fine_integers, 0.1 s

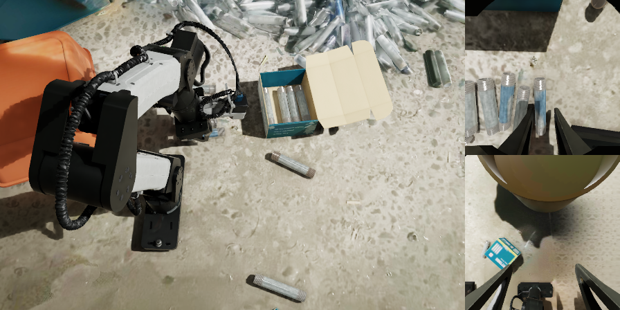R 277 -273 307, 44 0 -90, 1 -100 0, 94. L 70 384 35, 22 3 -97, 17 -99 1, 32. Camera 145 1 750, -1 42 -91, 100 3 0
27744,-27321,30733,30605,209,7063,9400,7047,38393,3481,-30976,-2686,-3542,3155

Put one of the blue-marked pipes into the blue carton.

27740,-27304,30739,30613,213,7069,9400,6952,38564,3071,-31036,-2767,-3437,3220
